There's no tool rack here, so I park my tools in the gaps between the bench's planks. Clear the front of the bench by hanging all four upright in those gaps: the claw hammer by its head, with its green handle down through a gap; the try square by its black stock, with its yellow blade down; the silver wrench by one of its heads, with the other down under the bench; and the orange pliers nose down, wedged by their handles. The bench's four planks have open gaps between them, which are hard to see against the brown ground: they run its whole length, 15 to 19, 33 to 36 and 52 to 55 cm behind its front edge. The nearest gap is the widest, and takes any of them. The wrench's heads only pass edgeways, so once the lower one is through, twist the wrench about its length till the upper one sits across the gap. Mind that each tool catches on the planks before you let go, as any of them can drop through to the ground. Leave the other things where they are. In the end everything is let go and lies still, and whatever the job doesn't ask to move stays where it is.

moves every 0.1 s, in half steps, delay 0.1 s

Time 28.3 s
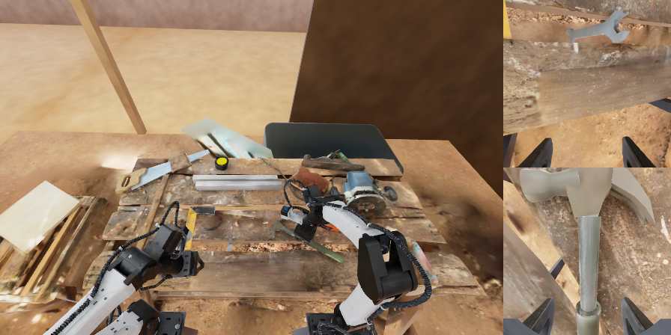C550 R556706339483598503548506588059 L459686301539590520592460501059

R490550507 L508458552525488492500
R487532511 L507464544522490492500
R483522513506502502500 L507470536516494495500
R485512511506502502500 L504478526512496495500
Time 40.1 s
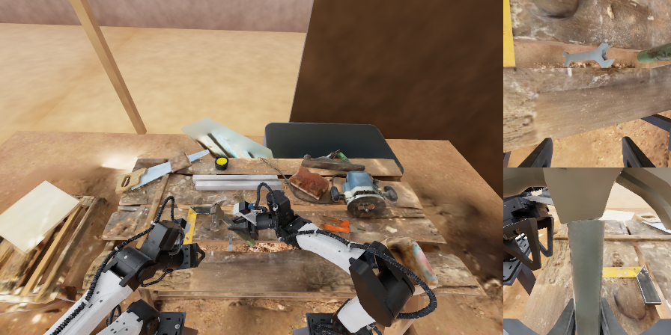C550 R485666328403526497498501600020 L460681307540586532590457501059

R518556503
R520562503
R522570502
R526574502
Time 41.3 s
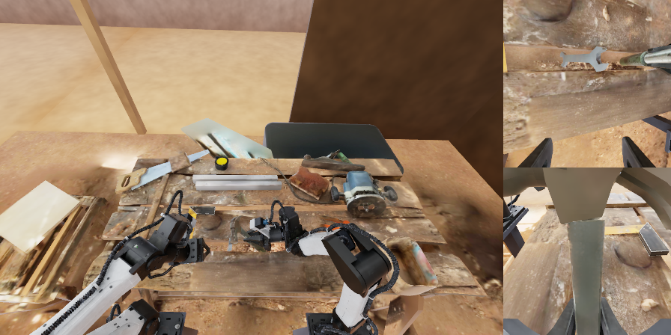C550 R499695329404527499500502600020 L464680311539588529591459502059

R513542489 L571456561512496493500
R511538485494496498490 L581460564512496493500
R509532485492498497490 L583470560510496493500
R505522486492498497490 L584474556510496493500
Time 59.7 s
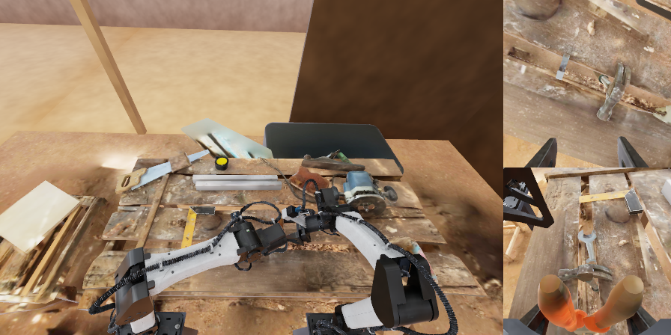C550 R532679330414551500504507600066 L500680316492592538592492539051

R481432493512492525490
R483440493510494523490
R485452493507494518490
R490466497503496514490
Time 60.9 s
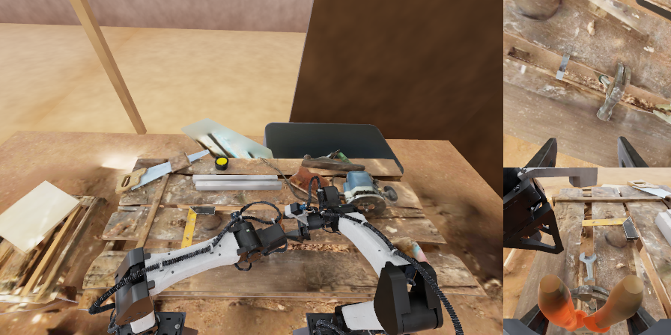C550 R529670330408539500500501600066 L500680316492592538592492539051

R500532498506494506490 L478512530496482496507
R500548498506494506490 L463518549491468493510
R500566494502496504490 L456526559487460489507
R501582492 L454532560483456485510
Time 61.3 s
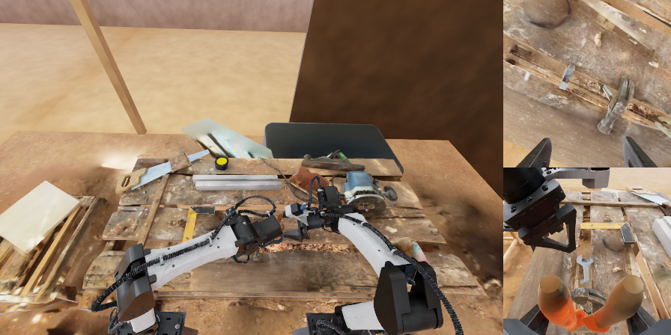C550 R528670330407537500499496600066 L496681322489592537587491548062

R502586494494498498490 L458534555483456481507
R502586496494498498490 L460534551483456481500
R502584496 L462532551482456479500
R504592494 L462534553482454479500
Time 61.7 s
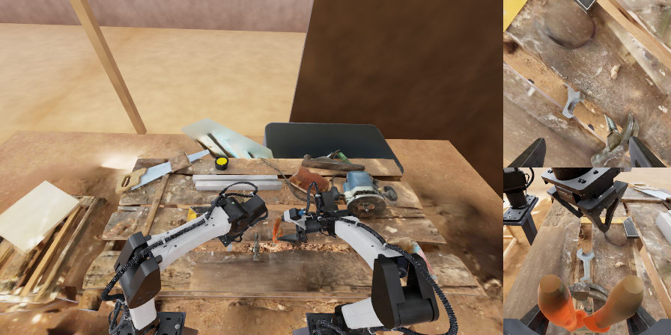C550 R528678330407537500498496600066 L486686333486595528573491568070

R503598492 L464534555482454479500
R503580490 L482522533487468483500
R503576490 L484522533487468481500
R503572490 L481524538487466481500
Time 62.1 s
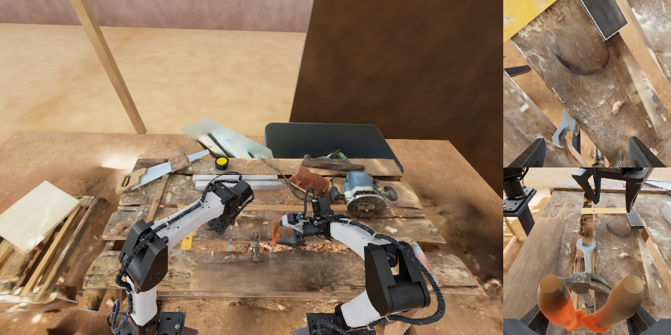C550 R528686331407537499498497600066 L478691343486597519555492583070

R503566488 L486518529489472483500
R505570486 L473524536487468483500
R505568486 L473524538487464481500
R505562486 L484518529489472483500
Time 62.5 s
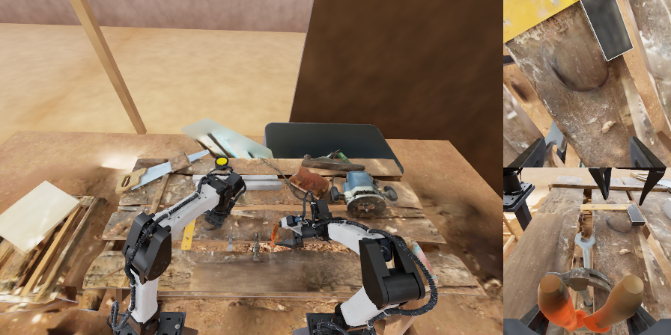C550 R528691331407536499498497600066 L473694350489598514541492591070

R505566486 L474522534487468483500
R505568486 L473524536487464481500
R505562486 L482518525487472483500
R505552486 L474522524485470483500
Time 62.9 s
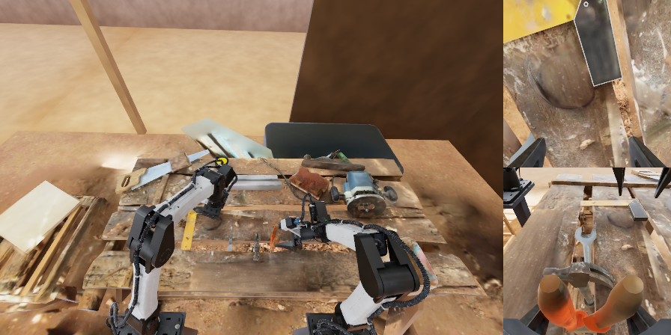C550 R528696331407536499498498600066 L468697359493599510525492597070

R507542483 L477518520485470483500
R505540484 L483516515485474485500
R505540484 L478518508485474485500
R507540483 L482518499483478487500
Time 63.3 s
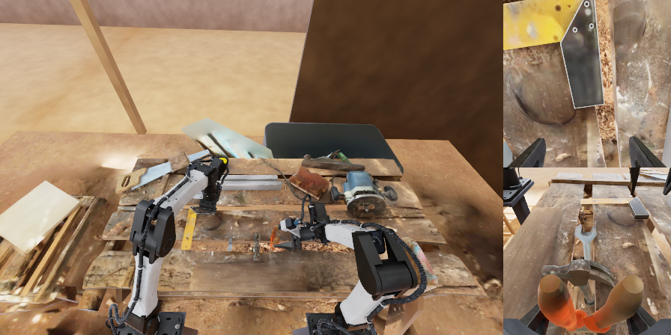C550 R528697331407535499498497600066 L463699366497600508510492599070

R505534486 L486518497483480487500
R505524490 L494514494485484487500
R505524490494502494490 L499518486487488489500
R505522490492502495490 L505520480487492491500
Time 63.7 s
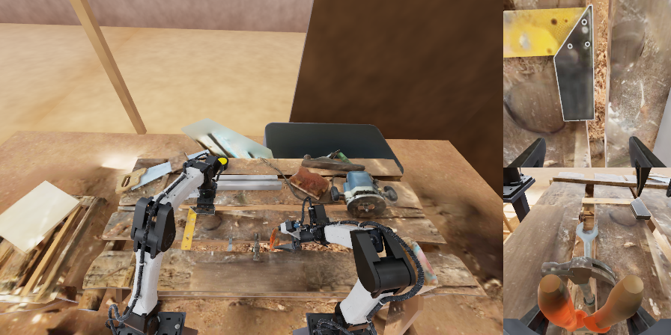C550 R528698330406534499497494600066 L460701369499600506501494600070

R505522492491502493490 L507524479487496493500
R503522492491502493490 L507530479487496493500
R503520492491502491490 L507534481487496493500
R504520494491502491490 L507534481489496493500
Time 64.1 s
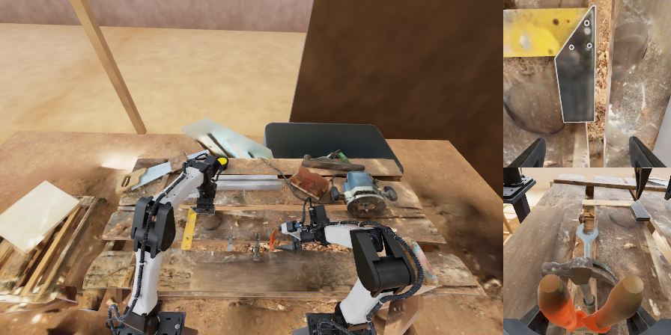C550 R528699330406533499497494600066 L460702369500600506500494600070

R506520496491504491490 L505530482489496493500
R506520496491504491490 L505526482489496493500
R506518496493504490490 L507520483491498493500
R506518496493502492490 L505520482489498493500
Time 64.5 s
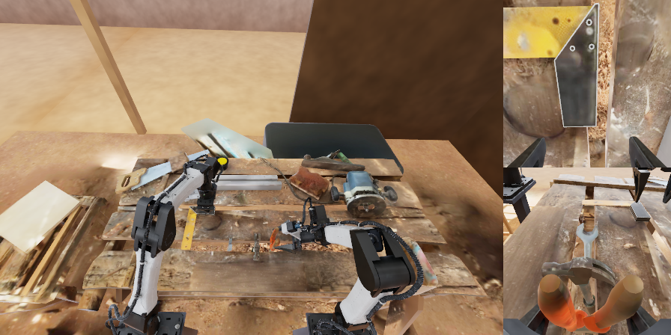C550 R528699330406533499497494600066 L460703369500600505500495600070

R506518496493502492490 L505520482489498493500
R504516496493502492490 L505520482489498493500
R504516496493502492490 L503516484492498495500
R504516496493502492490 L503512488494498496500
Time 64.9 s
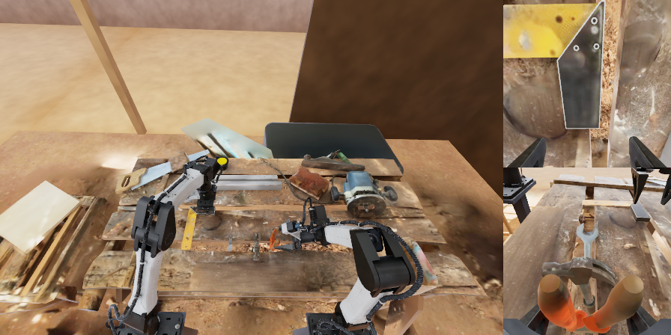C550 R528699330406533499497494600066 L460705368501600503499497600070

R504516496493502492490 L504504494
R504516496493502492490
R504516496493502492490
R504516496493502492490
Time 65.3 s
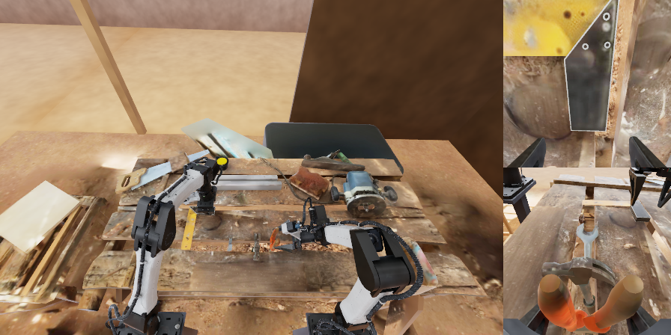C550 R528699330406533499496494600066 L460706367503600501498499600070

R504516496493502492490
R504510498493502492529 L498518500502500502500
R502502500493502492529 L500536500504500502500
R502502500493502492524 L500546500
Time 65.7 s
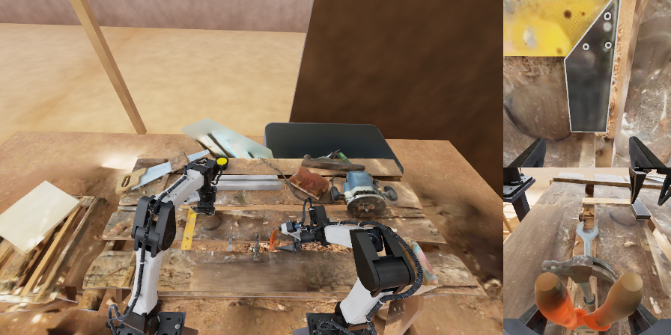C550 R529701330407536499497496600082 L460707366503600501498499600070

R496478504 L503542508508500501500
R505460508507498508500 L505530516510502499500
R513446509509498509500 L505524516508502499500
R525430512511498511500 L505518514506502502500
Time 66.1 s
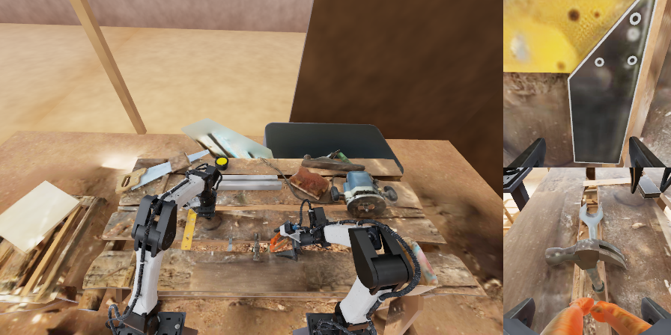C550 R530704328409541497499504600094 L460714365503600501498499600070

R536414521515498513500 L503516510
R542402525519496515486 L502510506
R543396519521494514486 L502510506
R533388514513498509477 L502510506
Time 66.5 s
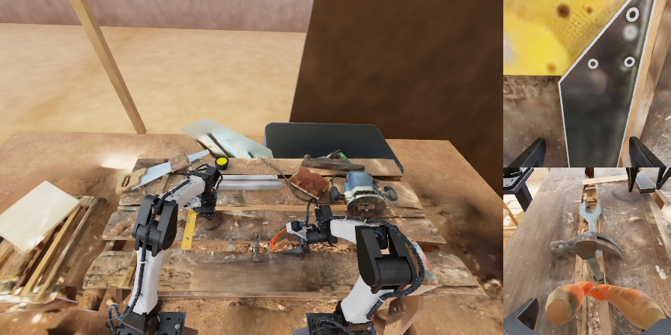C550 R537700329410543497500506600084 L460715366503600502498498600070

R523380512504500502484 L502510506
R497380520497504492477 L502510506
R480378528495508484485 L500510506
R458392535492514478493 L502510506
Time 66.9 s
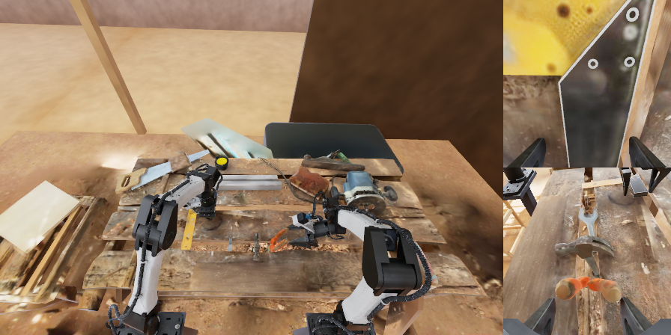C550 R541691331412548496500510600054 L460715366503600502498498600070

R439400547490518477500 L502510506
R428414559492522477500 L502510506504502502460
R425428572496526476500 L502510506504502502460
R441438565501524482500 L500510506504502502460
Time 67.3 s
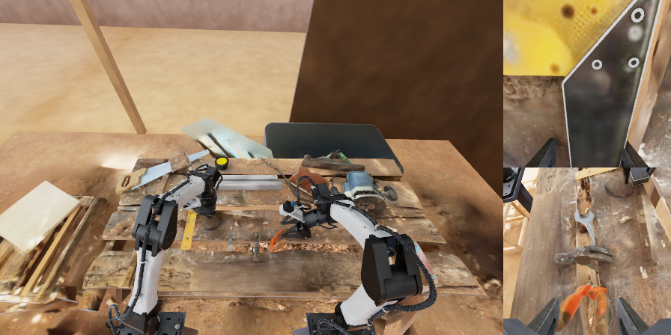C550 R533685335422563493507520598050 L460715366503600501498499600045

R439454569501526482500 L500510506504502502462
R435468575499528480500 L500510506504502502462
R441468567503524488500 L500510506504502502462
R440466563505524490500 L500486506
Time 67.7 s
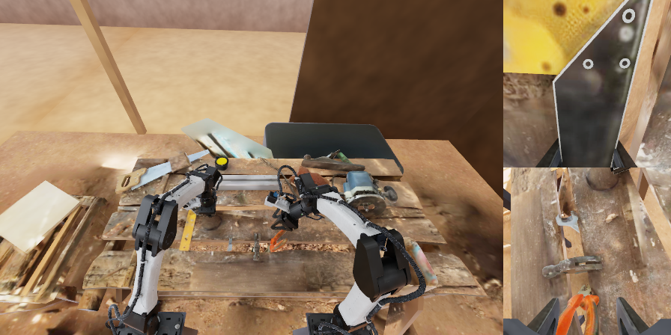C550 R525685341434575495520525595050 L460715366503600501498499600039

R443462564507526489500 L500464506
R441458567512524493500 L504436504506504504490
R442458556512522495500 L508408503508504503490
R459456543512516503500 L521394490521512509490
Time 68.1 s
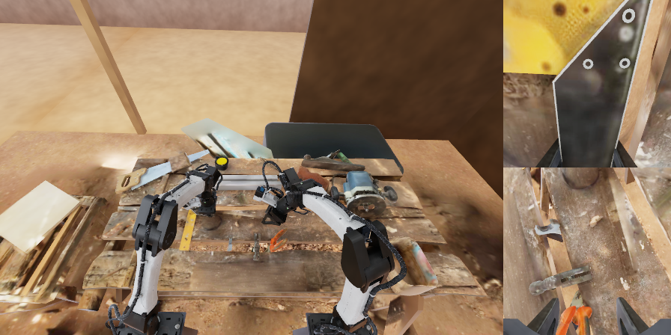C550 R518687347444583498533524591050 L460714366503600501498499600039

R471450538515512509500 L530390476531520514490
R476448532515506513500 L541390459539528517490
R474444530517504515500 L550388464549532516490
R474444530517500517500 L547394479555532514490
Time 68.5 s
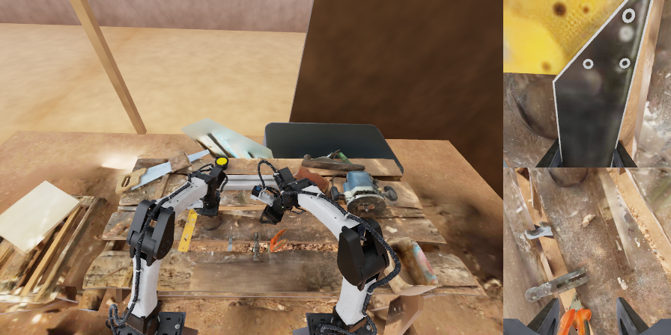C550 R517689348448586500539523589050 L465706360499600508507492599039

R472442528517500517500 L539402487559532512490
R474446526515498517500 L537406491561532512490
R477458516513498515500 L539404491563532509490
R484470505507498512500 L542402493565532509490
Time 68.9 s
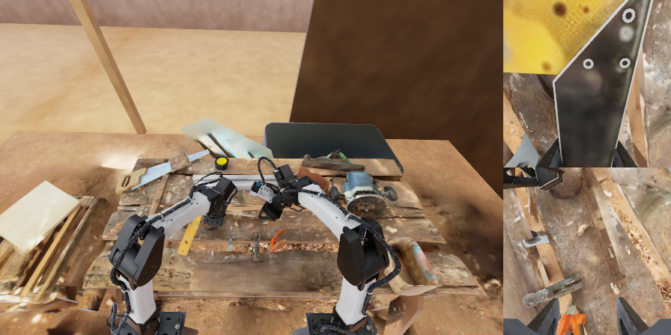C550 R515685352446584505540520590050 L472700351496596526524475594039

R490478499505498508500 L544400495567532505490
R494482496502498506500 L544398495568530503490
R496484496 L546398495568528503490
R498486496 L550396494570528501490
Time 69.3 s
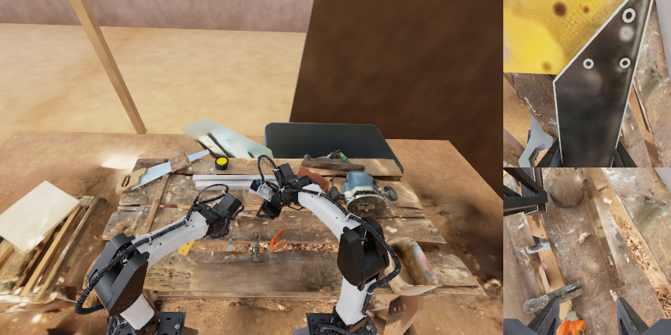C550 R514684352443582506538520590050 L477695344499589546541458581039

R500488498 L552394492572528497490
R502494498 L549394490572526495490
L551390490574524491490
R502504500 L555388490573522487490
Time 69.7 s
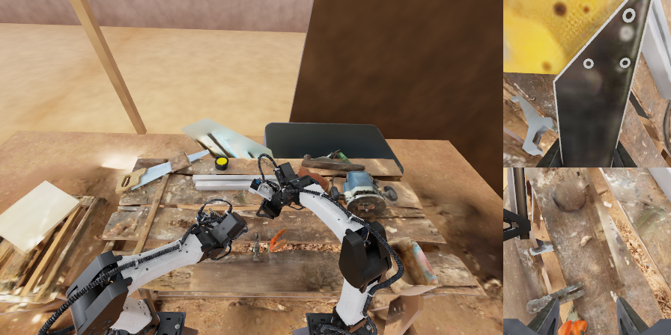C550 R513682352442581507538519591050 L484691337507577564555443562039

R502504500 L559388486573520483490
R502504500 L563388481573518479490
R502504500 L563390479572516475490
R502504500 L548394494560508474490
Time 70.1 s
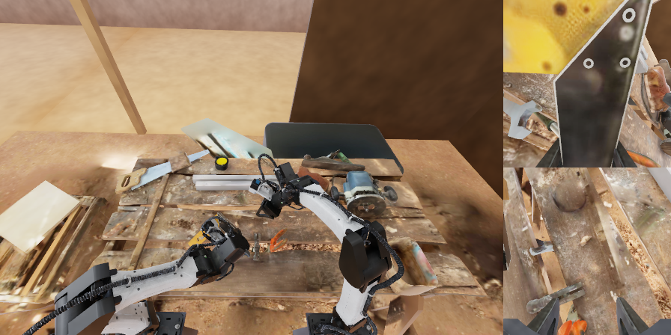C550 R513682352442581507538519591050 L492688330520560578562431537039

R502504500 L542396497554504470490
R502504500 L540396499550502468490
R502504500 L539408491546502471490
R502504500 L537418489540502471490
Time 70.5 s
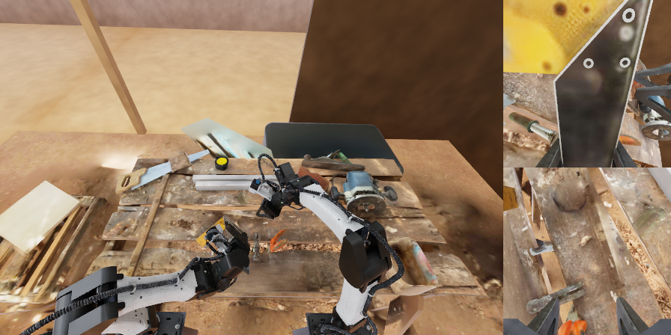C550 R513682352442581507538519591050 L498685326529545585560423520039

L532428494534498473490
L524434496530498476490
L522438496528498476490
R502504500 L516436499524496478490
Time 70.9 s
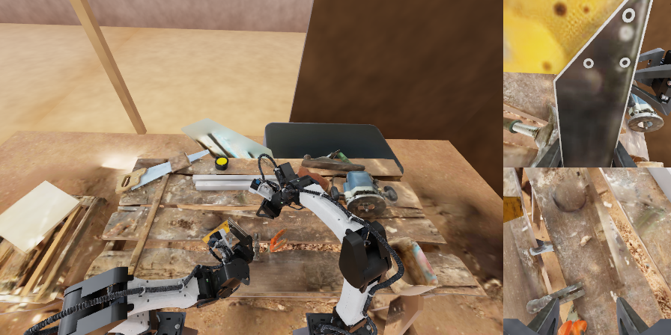C550 R513682352442581507538519591050 L502684324534535587556418511039

L516438497522496478490
L516440495522498478490
L515446491522498478490
L512448495519498483490
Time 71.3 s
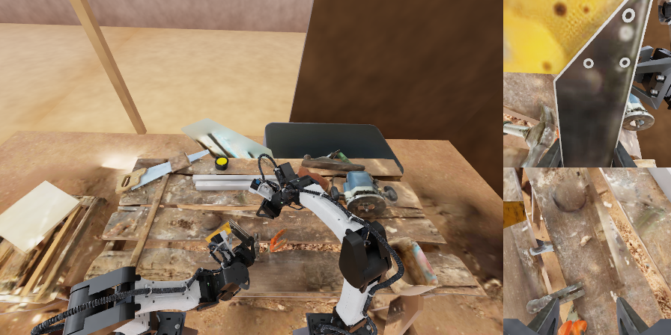C550 R513682352442581507538519591050 L504684323536530588554416506039

L508444499517496483490
L506440504515496483490
L504442502515496483490
L504444502515496485490
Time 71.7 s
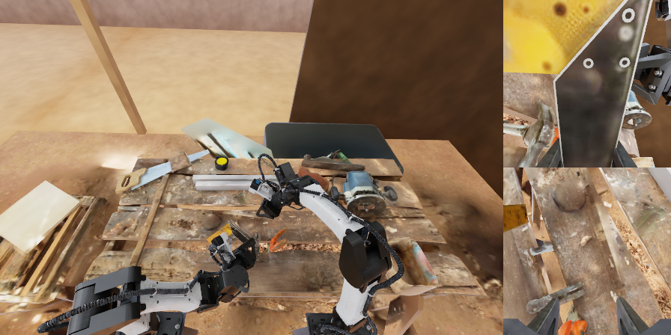C550 R513682352442581507538519591050 L505684322537528589552415505039

L504446502513496485490
L504450502511496487490
L504458502509498487490
L504464502507498489490
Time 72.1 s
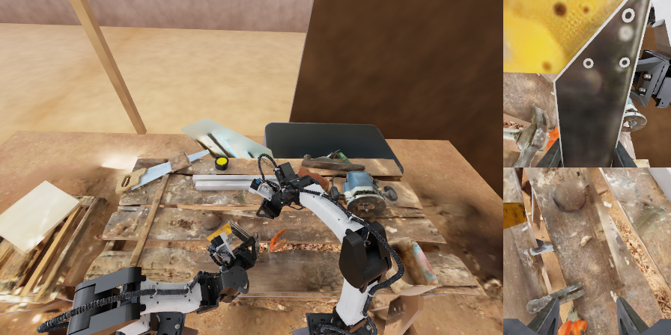C550 R513682352442581507538519591050 L505681322536523590551414502039

L504472500503500492490
L504484500
L504492500
L504500500
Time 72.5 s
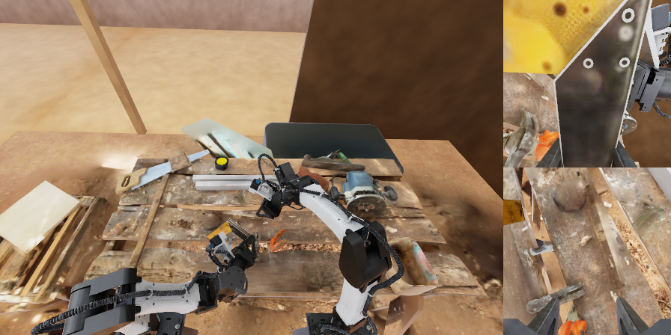C550 R513682352442581507538519591050 L505677323536519591547412500039

L504502500
L504502500
L504502500
L504502500
L502504500
L502506500
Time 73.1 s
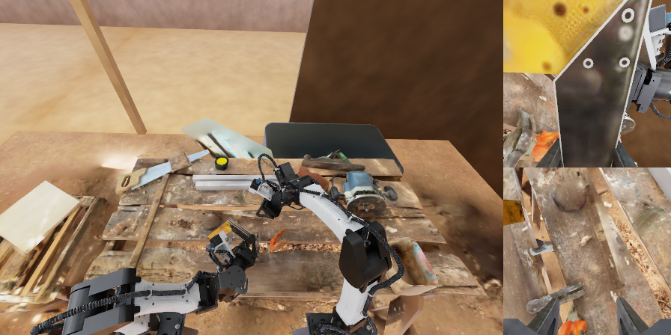C550 R513682352442581507538519591050 L505676323537519591547411500039

L502506500
L502506500
L502504500
hold
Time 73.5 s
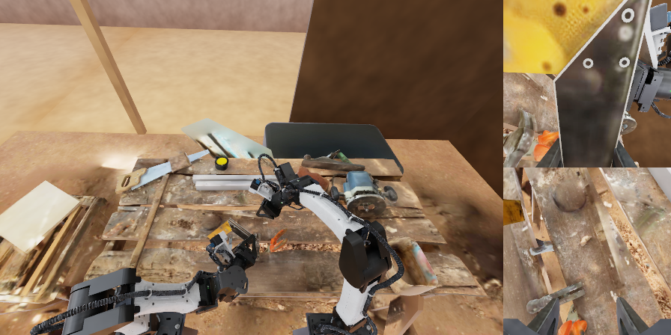C550 R513682352442581507538520591050 L505677323536520591547412500039

hold
hold
hold
hold
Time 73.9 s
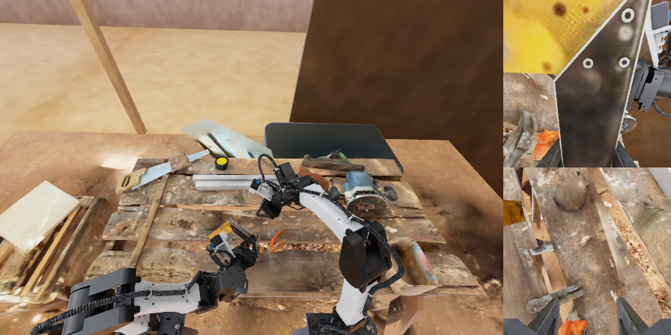C550 R513682352442581507538520591050 L505677322537520591547412500039

L492512501498498498490
L486524501494498496490
L478534500492498495490
L474544498490498495490
L474542498492498499490
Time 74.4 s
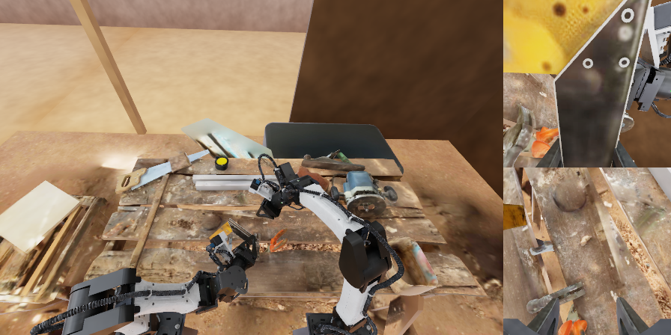C550 R513682352442581507538520591050 L505678322538521590545410502039

L478530502
L482520503
L482518503
L482518503
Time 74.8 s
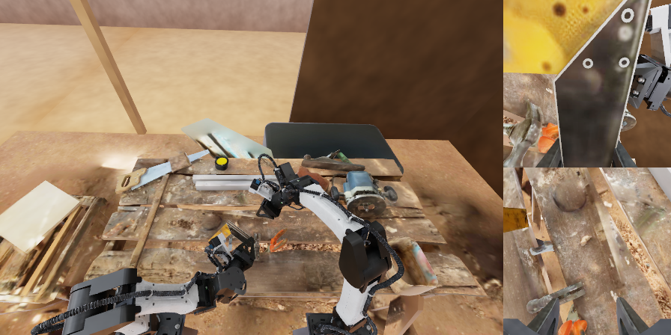C550 R513682352442581507538520591050 L504680322538523589543410504039

L482518503
L486514503
L494506502
R480498477 L490516503
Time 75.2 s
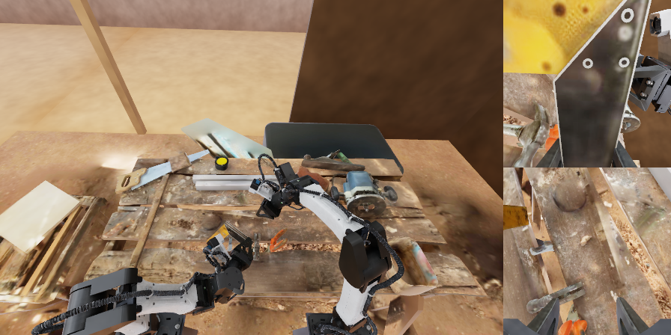C550 R513682352442581507538520591050 L502682322537524590544411505039

R459494457498498500500 L484530501
R461494459 L484532501
R452476453 L488528499
R453462455506504506500 L492520501
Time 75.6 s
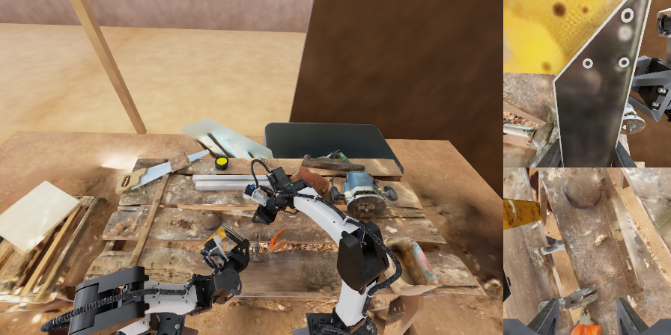C550 R509684346444583502536522591050 L500686322536524590545411506039

R448454454511504507500 L490522501
R438448448513504509500 L488524501
R434448451515506511500 L490522501
R440456454515508511500 L492518501
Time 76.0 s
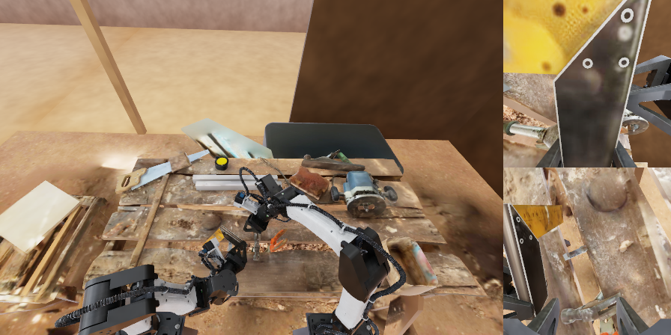C550 R500683336445583499534523591050 L497691322536524590544411506038

R439470460513510509500 L496510500
R442480468513510509500
R448484480513510509500 L504498500
R458492497513510509500
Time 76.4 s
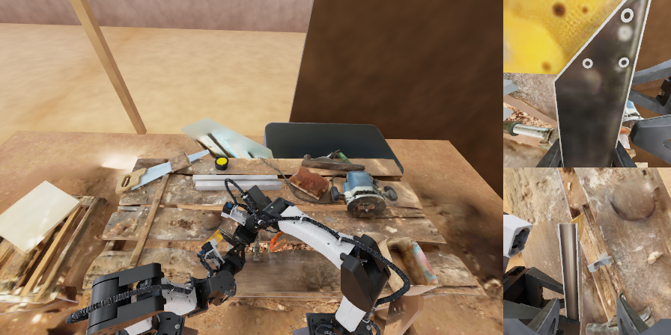C550 R491684327445584500534522591050 L496692322537523590543410506038

R465494511513510511500
R469502514511508509500
R471506514509506507500
R473510512507504508500
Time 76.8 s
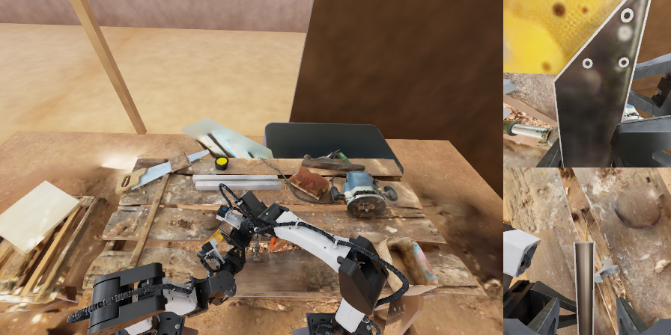C550 R487684326444583504536520591050 L496692322537523590543410505038

R475514512506504506500
R477514512506504506500
R477514510506502504500
R478516508504502504500
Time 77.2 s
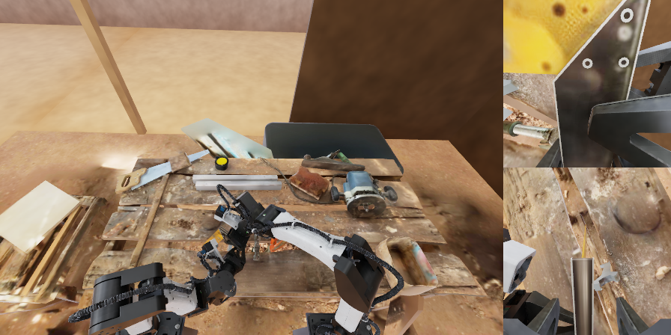C550 R485686327443582505537520591050 L496693322537523590544410505038

R480514505
R484510503
R486506501
R488506499
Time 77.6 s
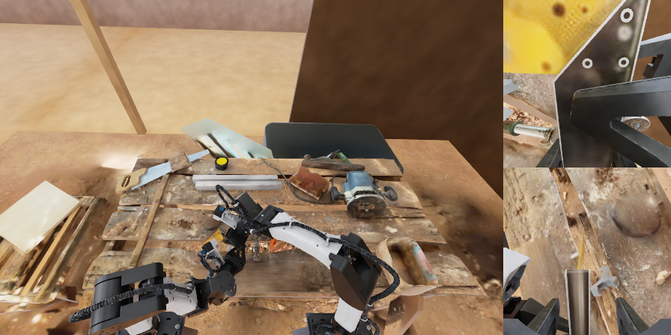C550 R484688328442582506537519591050 L497693322537524590544410505038

R488506499
R490506499
R492506499
R496506498500500502460
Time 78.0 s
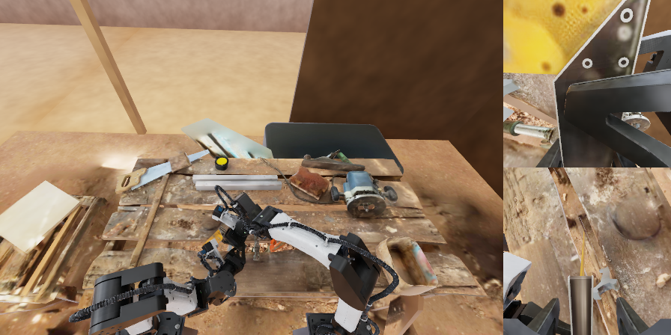C550 R482688328442581507537519591050 L496693322537524590544411505038

R500506498500500500460
R500500502500500500472
R500496506502502500488 L500496500
R501496508502502500488
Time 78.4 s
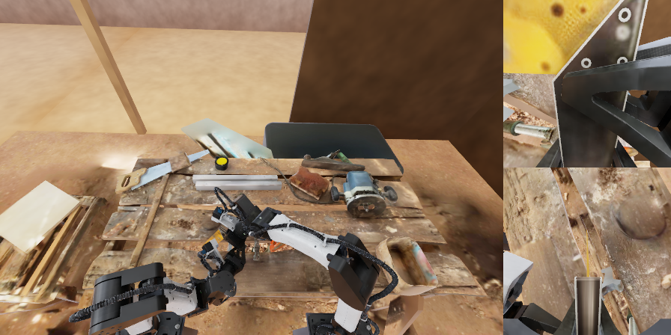C550 R482689326442581506536520591014 L496693322537524590545411505038

R500496506502502500488
R500496506
R500496506
R500496506
R500496504
R500496504
R500496504
R498496504
R498496504
R498496504
R498496504
R498496502
R498496502 L498500502
R498496502 L496502502
R500496504 L496504500500500498531
R498496504 L496506500500500498531
R498496502 L494506496500500500527
R497500490 L493504492
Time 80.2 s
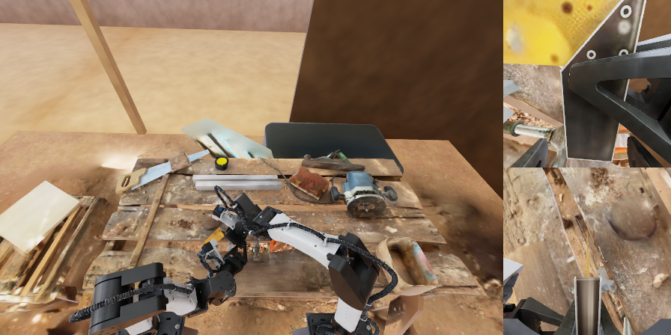C550 R482688329443582509539517591014 L496693322537523590544411505067

R497502488496496502490 L486492467
R497502490496496502490 L476480444
R489508489494500498490 L467474426
R481514487491504493490 L460486425496498506500
